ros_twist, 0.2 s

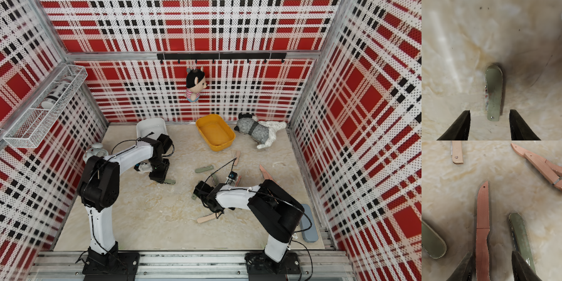R 268 -166 49, 56 -41 -72, -50 -86 10, 43. L 351 161 52, -2 1 -100, 99 -13 -2, 43. Camera -120 -73 902, 64 0 -77, 0 -100 0

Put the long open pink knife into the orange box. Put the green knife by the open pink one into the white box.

right_twist: {linear: {x: 0.031, y: -0.010, z: -0.036}, angular: {x: 0.06, y: -0.04, z: 0.02}}
right_gripper: {position: 0.042}
left_twist: {linear: {x: 0.001, y: -0.002, z: -0.025}, angular: {x: 0.00, y: 0.00, z: 0.00}}
left_gripper: {position: 0.042}
